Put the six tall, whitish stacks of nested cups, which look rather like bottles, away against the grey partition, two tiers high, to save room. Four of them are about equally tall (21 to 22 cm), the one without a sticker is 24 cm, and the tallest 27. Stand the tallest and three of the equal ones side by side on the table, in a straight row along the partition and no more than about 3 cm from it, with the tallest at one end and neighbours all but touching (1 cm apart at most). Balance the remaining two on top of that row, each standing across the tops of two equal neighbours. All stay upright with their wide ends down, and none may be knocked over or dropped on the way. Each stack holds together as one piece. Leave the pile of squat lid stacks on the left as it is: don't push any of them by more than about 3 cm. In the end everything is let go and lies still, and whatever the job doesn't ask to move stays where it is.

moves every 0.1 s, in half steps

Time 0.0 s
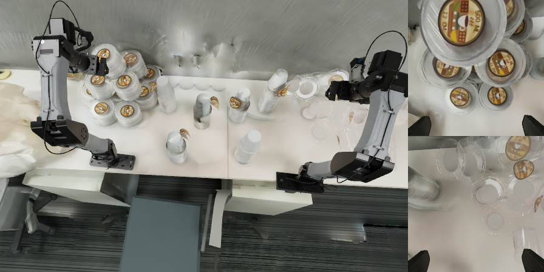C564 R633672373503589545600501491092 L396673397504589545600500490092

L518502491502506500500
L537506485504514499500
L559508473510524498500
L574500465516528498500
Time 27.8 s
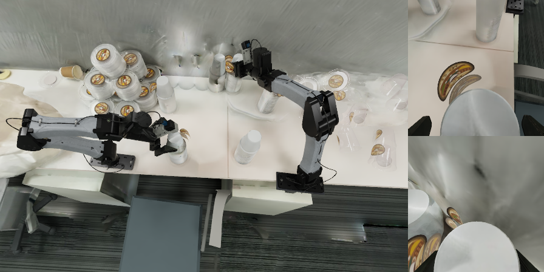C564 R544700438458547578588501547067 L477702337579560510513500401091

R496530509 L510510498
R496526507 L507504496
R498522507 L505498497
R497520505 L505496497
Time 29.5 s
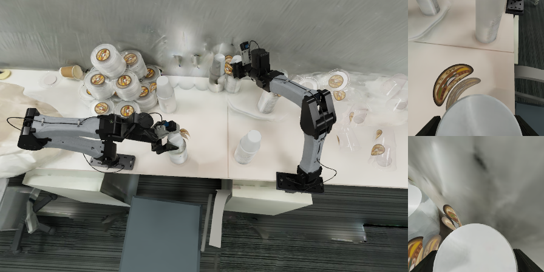C564 R543701440458546578588501547081 L478702337580559510513500401068

R500504500500500500520 L498500500500500500469
R503520495 L498500500500500500475
R504524493495500497500 L498498500500500500475
R504526493493500496500 L498500500500500500475
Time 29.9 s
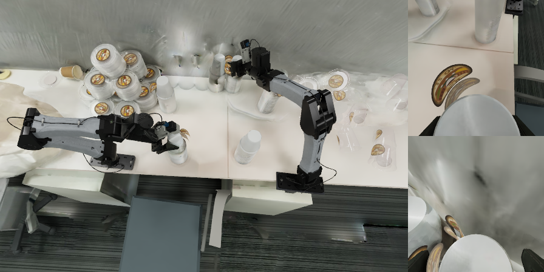C564 R543699440458544579588501547092 L478702337580559510513500401066

R514514474493500496500 L499478502
R522502457493500496500 L497458503
R535484434493500496500 L499430506500498500490
R546464412493500496500 L507406511501496494490
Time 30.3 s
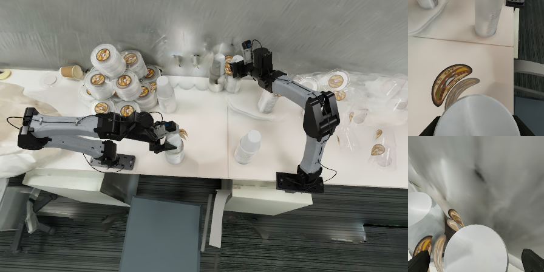C564 R544698438458545579588500547092 L476702336577563510512500401066

R536450413493498498500 L520392538501488487490
R524450420493496498500 L525388562502480483490
R497474445491494496500 L525406585502472485490
R473496465488492495500 L522426591503470487490
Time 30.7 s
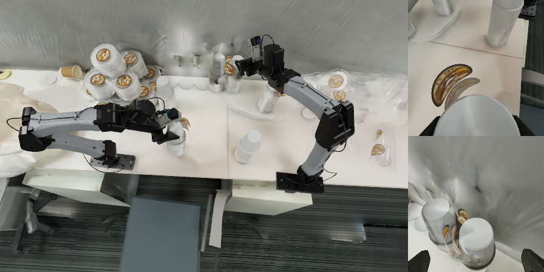C564 R549684428457543580588500547092 L479693343576563516521500402066

R457498484490490494500 L519436594503470489490
R458498488495492497500 L514442567505480486490
R450512496493492496500 L517440568505480486490
R441524504488490493500 L519438578507478486490
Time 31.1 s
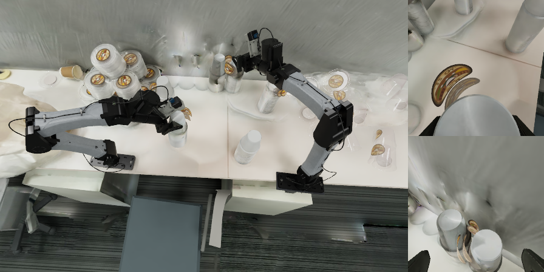C564 R543677428454542578587500550092 L481692356572565526534500406066

R431518511488490493500 L524436597507474486490
R448524505488492495500 L517440570507480486490
R478518487490494494500 L516440572507482486490
R505512472490498494500 L518440580509480485490
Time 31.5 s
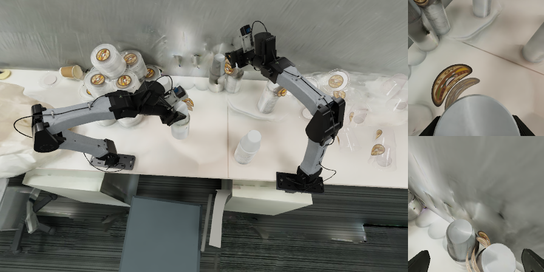C564 R537675430453544576585500553092 L483691367568565533544500410066

R516502465490500494500 L520438600509476485490
R515496468493500496500 L516442572509482485490
R535480456 L514442573509484487490
R555472445498504499500 L516442581509482487490
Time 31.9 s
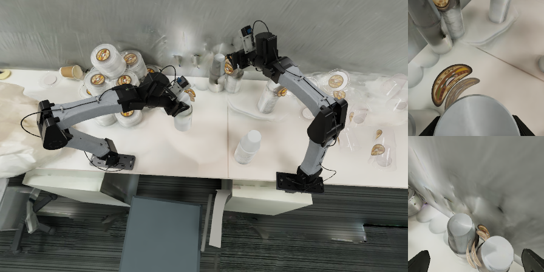C564 R539673427453546575585500553092 L485691377565565539552500414066

R570476433496506499500 L518440600509478487490
R561498448493506498500 L513444577509484487490
R564518451490508494500 L511444578509484487490
R568534448486508493500 L513442585509484487490
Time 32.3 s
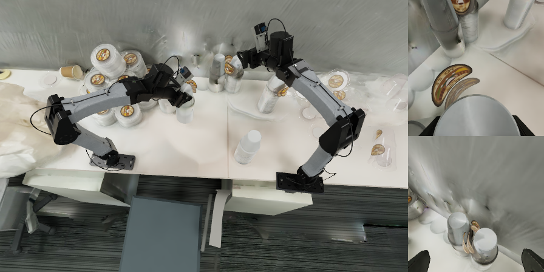C564 R548665420455543578587500550092 L486691388562565544558500419066

R579536444484510492500 L515442601511482487490
R563526454488508495500 L511444578509486487490
R562520452491508496500 L508446576510486489490
R569530446488508495500 L510442584512486489490
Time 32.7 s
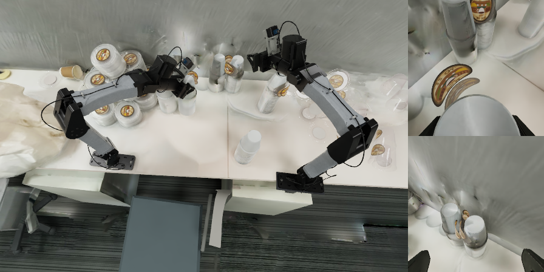C564 R558662415459543580589500546092 L488691400559565549564500423066

R581536443486512495500 L508444601512482489490
R560534452488508495500 L505446581510486489490
R558538451488508495500 L505448581510486489490
R566550449486510495500 L509446586512486489490
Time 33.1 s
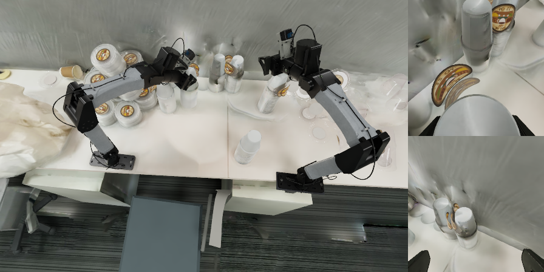C564 R569660409463543583591500541092 L490692411555565552569500427066

R579558444484514494500 L508448599512484489490
R579560444486514495500 L510458600510486491490
R570562448487514497500 L513462594510488491490
R559570455486512495500 L512460582512490491490
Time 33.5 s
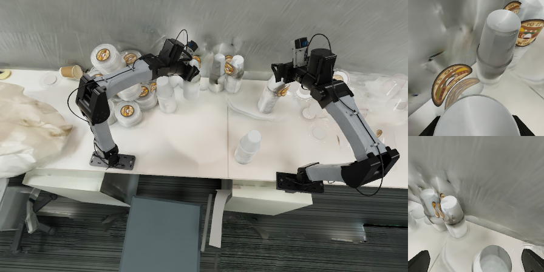C564 R581662402470544585594500533092 L492694423552565555573500432066

R547574466484510496500 L512462565512492491490
R539576474485508498500 L514460556512494489490
R532574480487508497500 L512458550512494489490
R524570480487506497500 L509458545512494491490
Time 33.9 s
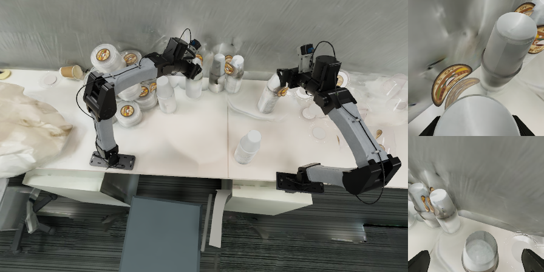C564 R587666399475544586596500528092 L494698428552565556574500432066

R518562481487504497500 L506454540512496491490
R513560486487502497500 L505450538512496491490
R506560492487502497500 L506450540512496489490
R502566493487500497500 L506450540512496489490
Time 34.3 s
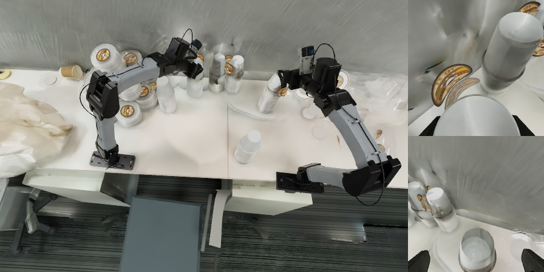C564 R588667399476544587596500527092 L496699430551565556574500433066

R501570496487500497500 L506454540512496491490
R502572493485500498500 L505454538512496491490
R502568491483500496500 L504450534512496491490
R504564491483500496500 L501446531512496491490
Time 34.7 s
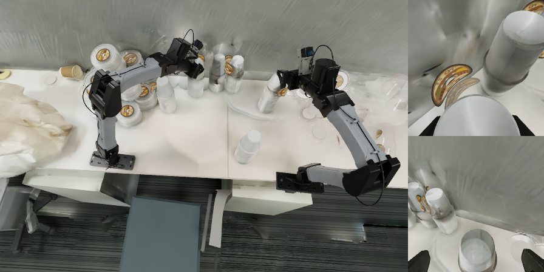C564 R588669400475543587596500527092 L497701432551565556574500433066

R502562491484500496500 L499442529512496491490
R502562491484500496500 L499442529512496489490
R504564491484500496500 L498444527512496491490
R504564491483500496500 L498444527512496491490
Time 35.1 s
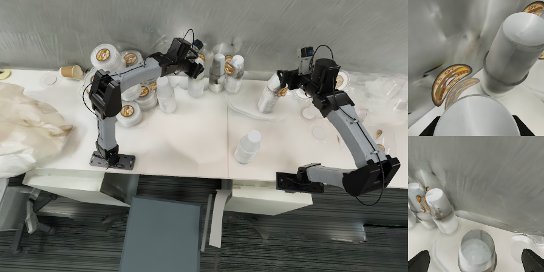C564 R588668400475543587596500527092 L497700432551565556574500433066

R504564491483500496500 L498444527512496491490
R502564491483500496500 L498444527512496491490
R502564489483500496500 L498444527512496491490
R502564489483500496500 L498446527512496491490
R502564489483500496500 L497452523510496491490
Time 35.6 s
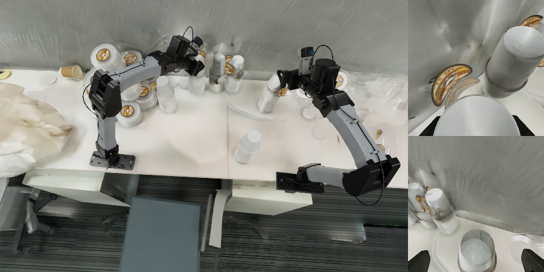C564 R588668400476543587596500527092 L497697434553562558574500433066

R502564489483500496500 L496468516507496494490
R502564489483500496500 L496480509
R502552491487500497500 L498480507
R501532496491500498500 L498480507
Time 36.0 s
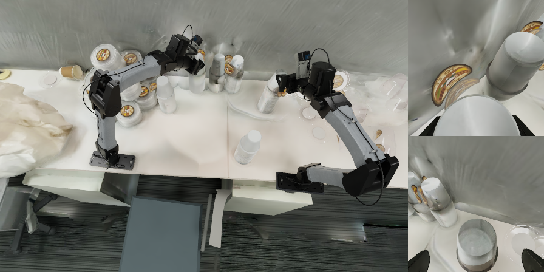C564 R588675399476548585596500527092 L497696434553561559575500433066

R500516498 L498480507
R500510498 L498480507
R500510498 L498480507
R500510498 L498482507
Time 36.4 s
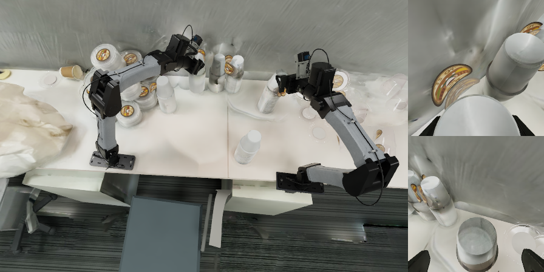C564 R588675399476548584596500527092 L497696434553561559575500433066

R500510498 L497482505
R500510498 L497484505
R500510498 L499488502
R500510498 L499486502
R500510498 L499488502
R500510498 L499488502
R500510498 L499488502
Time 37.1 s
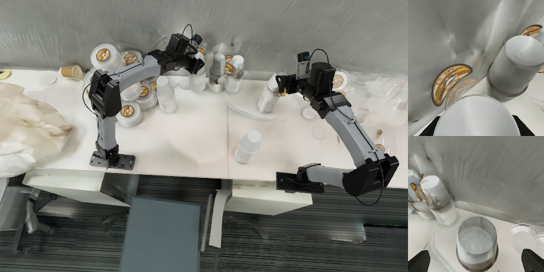C564 R588676399476549584596500527092 L497695435553560559575500434066

R500508498 L499488502
R500504500 L499488502
L499488502
L499488502
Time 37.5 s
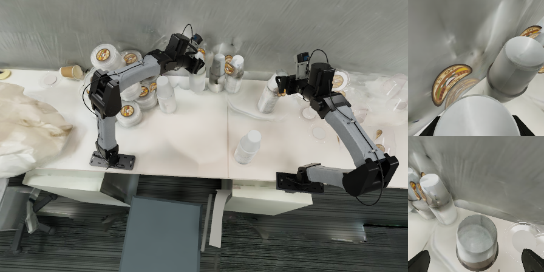C564 R588676399476549584596500527092 L497695435553560560575500434066

L499490502
L496494501
L496496501
L498496500
L498496499
L500496498
L500496498
R498520515 L507512511
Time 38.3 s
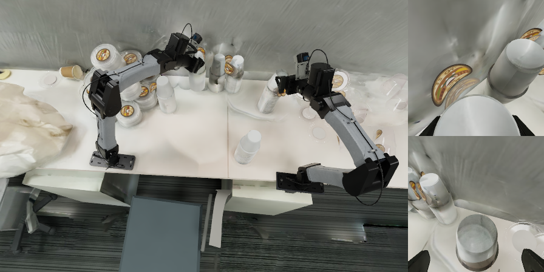C564 R588676399476549584596500527092 L497694435553560560575500434066

R494536526502500501500 L513526519
R496540524 L513528519
R497540521 L511544518
R499528521 L510548514495500503490
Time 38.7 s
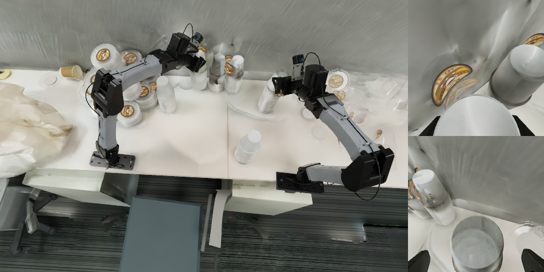C564 R587683403476549584596500527092 L499696438554558561575500434066

R499526521 L512542516
R500528516 L511534512
R499522515 L509528510
R500512510 L506524507
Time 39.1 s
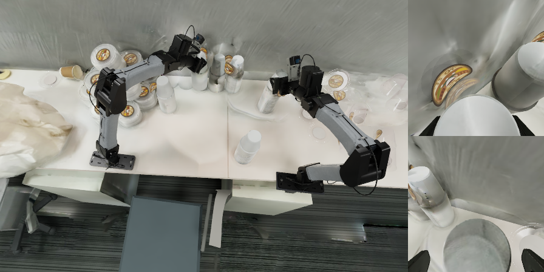C564 R587687406477549584596500527092 L500699440553558561576500434066

R502508510 L506524507
R500508510 L506526507
R501512512 L508530506
R500516510 L508532506
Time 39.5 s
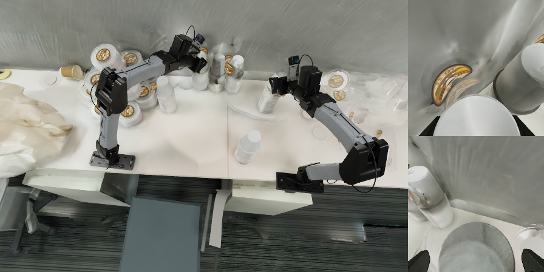C564 R586689407477549584596500527092 L500700441553558562576500435066

R500514508 L507530504
R501508506 L505526503
R501502504 L504520501
L504518501
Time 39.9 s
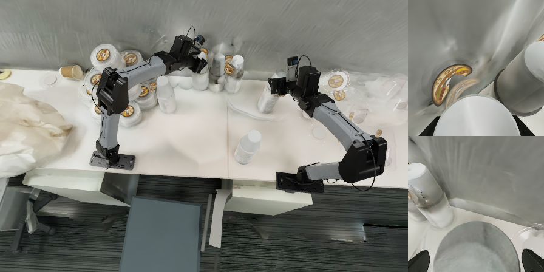C564 R586690408477549584596500527092 L500701441553558561576500435066

L504518501
L504518501
L504518501
L504520501
L502520501
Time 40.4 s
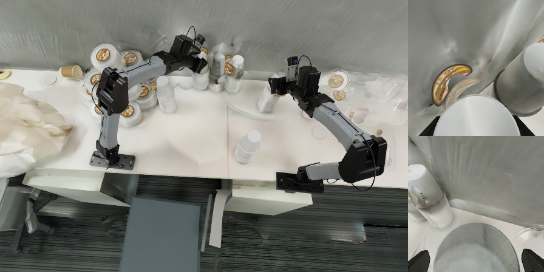C564 R586690408477549584596500527092 L500700441553558562576500435066

L502522500
L502522501
L504522499
L504522499
L502522500
L504522499
L504522499
L504522499
L504522499
L504522499
L502520500
L502514500
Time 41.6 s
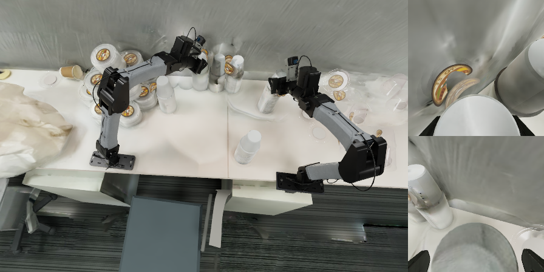C564 R586690408477549584596500527092 L501702442553559561576500435066

L502506500
L501504498
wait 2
L501504498
R500500500502500500460 L501504498500500500527
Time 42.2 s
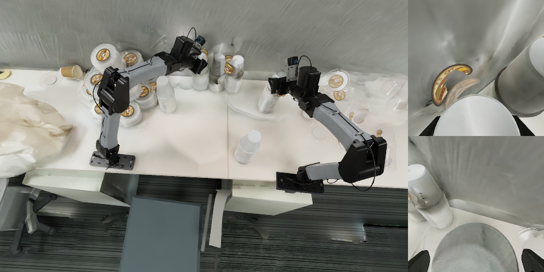C564 R586690408477548584596500527081 L501702442553559561576500435069

R500500500502500500460 L501504498500500500527
R500500500500500500469 L499506496499500502520
R502500500500502500475 L496514493
R502500500500502500475 L497514495
